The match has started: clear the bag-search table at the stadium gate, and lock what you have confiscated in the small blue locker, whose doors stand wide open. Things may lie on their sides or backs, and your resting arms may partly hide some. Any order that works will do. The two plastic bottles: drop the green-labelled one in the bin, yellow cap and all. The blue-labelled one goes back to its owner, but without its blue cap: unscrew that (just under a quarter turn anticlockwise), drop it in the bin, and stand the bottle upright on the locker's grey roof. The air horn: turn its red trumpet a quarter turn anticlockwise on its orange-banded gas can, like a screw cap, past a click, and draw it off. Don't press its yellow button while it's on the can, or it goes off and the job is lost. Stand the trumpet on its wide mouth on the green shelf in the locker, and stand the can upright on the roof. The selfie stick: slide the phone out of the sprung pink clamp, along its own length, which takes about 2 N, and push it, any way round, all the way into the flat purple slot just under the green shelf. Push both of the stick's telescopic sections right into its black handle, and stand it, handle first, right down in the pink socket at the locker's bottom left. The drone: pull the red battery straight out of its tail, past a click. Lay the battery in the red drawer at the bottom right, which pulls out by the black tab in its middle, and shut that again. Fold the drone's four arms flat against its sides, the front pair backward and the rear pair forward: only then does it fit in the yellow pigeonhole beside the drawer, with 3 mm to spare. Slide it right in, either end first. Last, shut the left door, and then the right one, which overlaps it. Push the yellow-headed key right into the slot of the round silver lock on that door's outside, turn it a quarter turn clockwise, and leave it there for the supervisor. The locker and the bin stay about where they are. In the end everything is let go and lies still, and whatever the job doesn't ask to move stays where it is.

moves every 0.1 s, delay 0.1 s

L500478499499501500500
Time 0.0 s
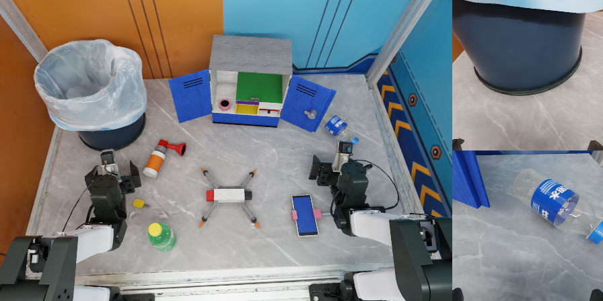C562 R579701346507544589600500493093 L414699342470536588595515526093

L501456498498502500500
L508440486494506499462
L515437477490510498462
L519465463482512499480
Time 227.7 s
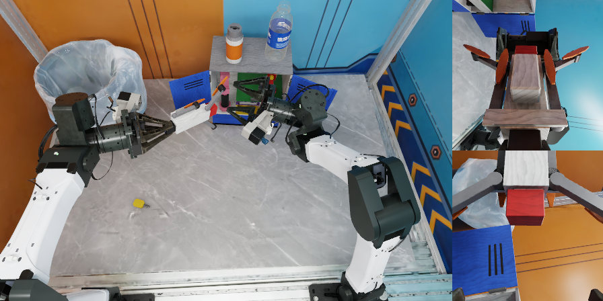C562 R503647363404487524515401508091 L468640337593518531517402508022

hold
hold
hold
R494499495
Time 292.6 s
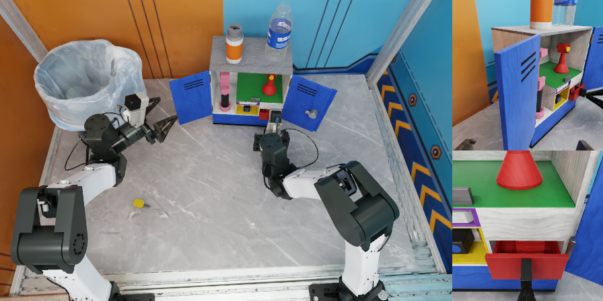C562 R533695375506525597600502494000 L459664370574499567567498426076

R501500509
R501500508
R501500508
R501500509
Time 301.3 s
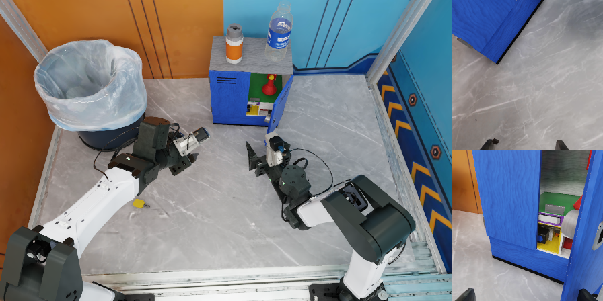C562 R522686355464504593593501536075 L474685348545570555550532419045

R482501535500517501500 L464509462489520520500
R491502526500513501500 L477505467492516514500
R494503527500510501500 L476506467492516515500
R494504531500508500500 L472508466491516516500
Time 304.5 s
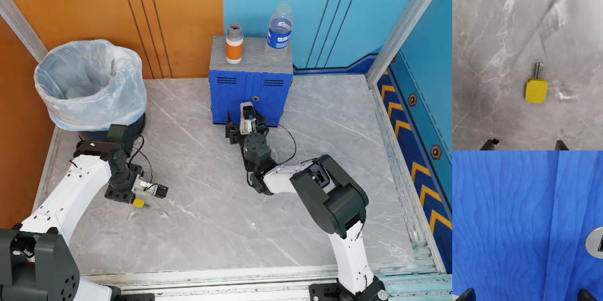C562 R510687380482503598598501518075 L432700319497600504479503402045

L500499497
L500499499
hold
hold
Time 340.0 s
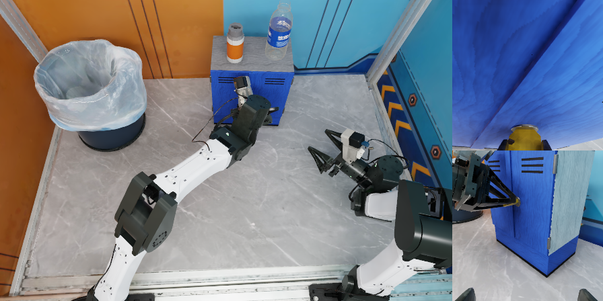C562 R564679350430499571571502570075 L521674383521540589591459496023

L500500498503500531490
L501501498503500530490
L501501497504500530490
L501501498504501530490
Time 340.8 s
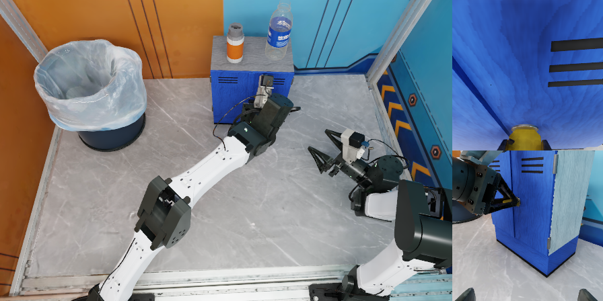C562 R564679350430499571571502570075 L522674383500542591599509496023

L501501498501501505490
L501500498501501505490
L501501498500501504490
L501501498500500504490
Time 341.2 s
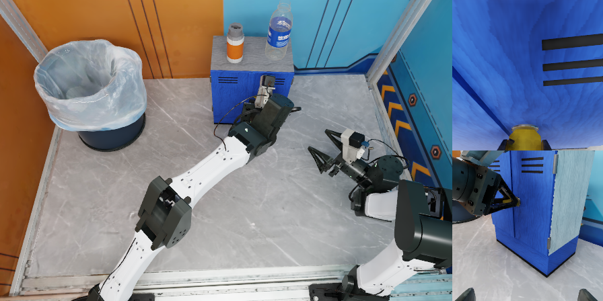C562 R564679350430499571571502570075 L522674383499542591599512495023

L501501498
hold
hold
hold
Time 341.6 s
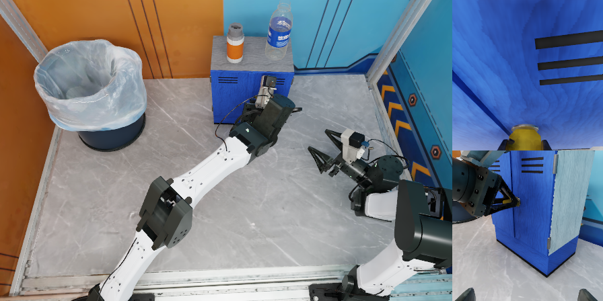C562 R564679350430499571571502570075 L522675383498542591599514496023

hold
hold
hold
hold
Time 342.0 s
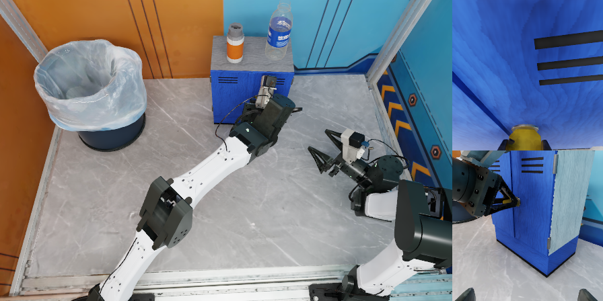C562 R564679350430499571571502570075 L522675383498542591599514496023

hold
L500500499500501501528
L500500499500501501528
L500500499500500500523
L499500500500499497500
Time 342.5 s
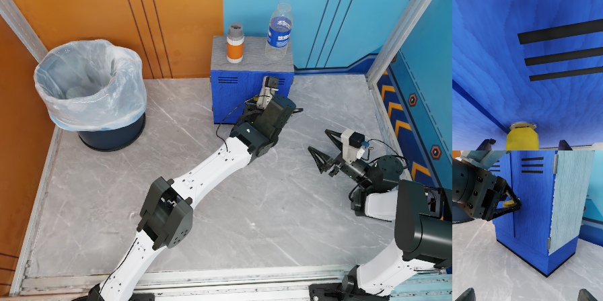C562 R564679350430499571571502570075 L523675383498542591598518494050

L497499502500498496500
L497499502500498496500
L497499502500498496500
L498499501500499497500
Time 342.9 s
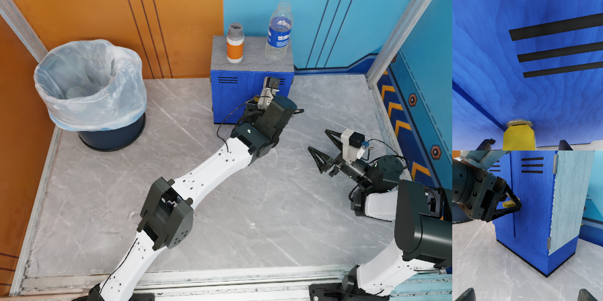C562 R564679350430499571571502570075 L523675382498542591598517494050

L498496494
L499493487
L499485481
L500468479504500496500
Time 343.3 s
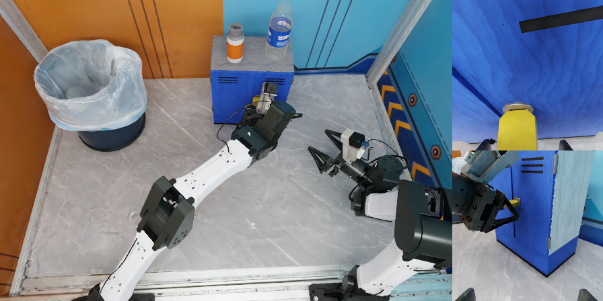C562 R564679350430499571571502570075 L522681381496546589598519494050

L502453474506500494531
L501450473507499494530
L498454475506498495516
L497465484505498496500
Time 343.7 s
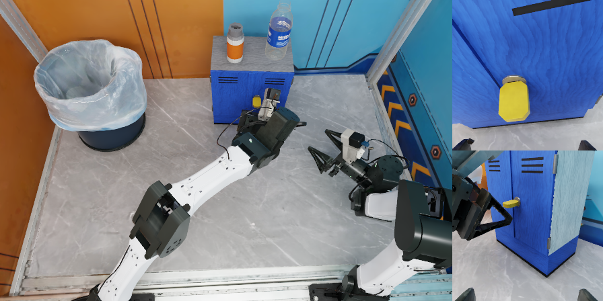C562 R564679350430499571571502570075 L523676373499546589598518492080

L495473487504497497500
L493478488504497499500
L493479487503497499500
L495475487504498499500
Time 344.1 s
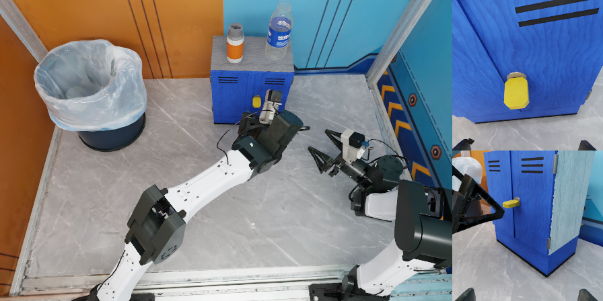C562 R564679350430499571571502570075 L523674369499545589598516493080

L496472488504498498500
L494472488504498498500
L493474489503498499500
L493477489503498499500
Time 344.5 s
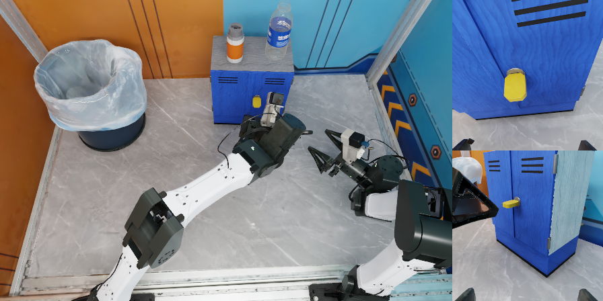C562 R564679350430499571571502570075 L524671366499544590599516493080

L494479492503498499500
L493481493503498500500
L494482495503498500500
L494482496503498500500
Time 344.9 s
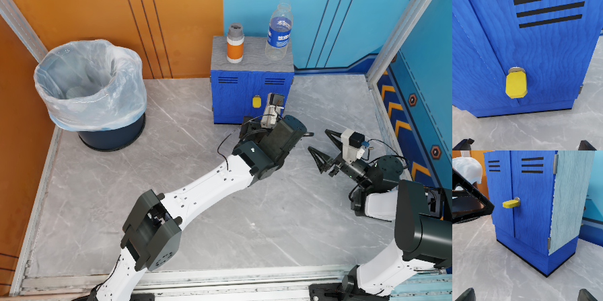C562 R564679350430499571571502570075 L524671365499544590599515493080

L494481496503498500500
L494481496
L495482496
L496487498
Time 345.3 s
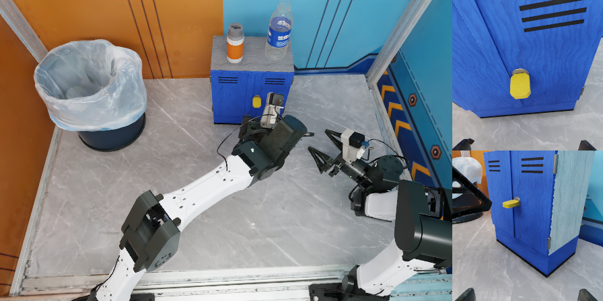C562 R564679350430499571571502570075 L523668364498543590599515494080

L498496499
L499503500
L500505500
L501505501
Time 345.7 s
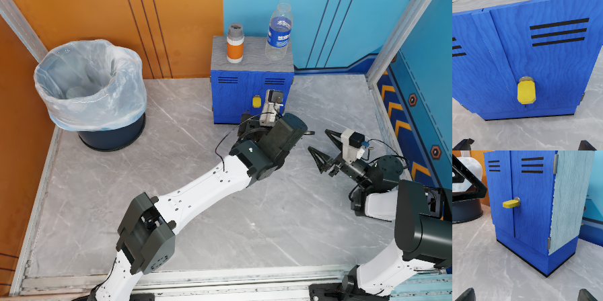C562 R564679350430499571571502570075 L522664363498541591599515496080

L501505501
L501504501
L501504501
L501504501
L501504501
L501504501
L501504501
L501504501
L501504501
L501503501
L501503501
L501503501
L501503501
L501503500
L502503500
L502503500
L501503501
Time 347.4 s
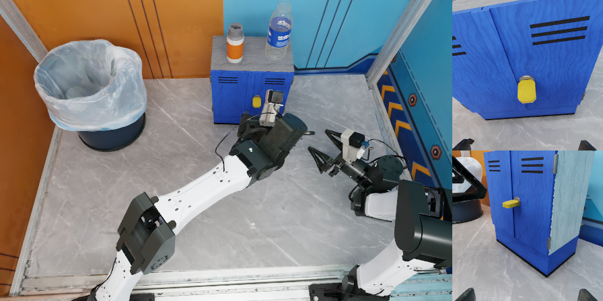C562 R564679350430499571571502570075 L522665363497541591599515496080

hold
hold
hold
hold
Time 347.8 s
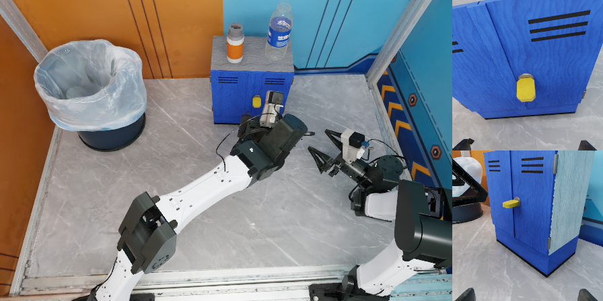C562 R564679350430499571571502570075 L522666363497542591599516496080

hold
hold
hold
hold
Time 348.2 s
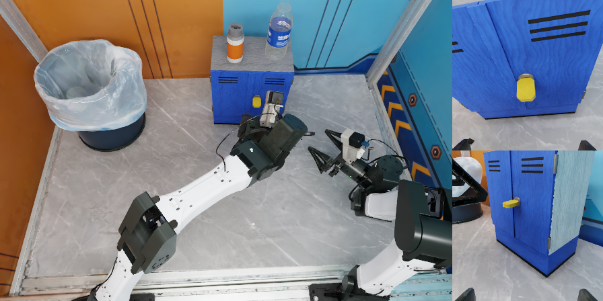C562 R564679350430499571571502570075 L522666363497542591599516496080

done
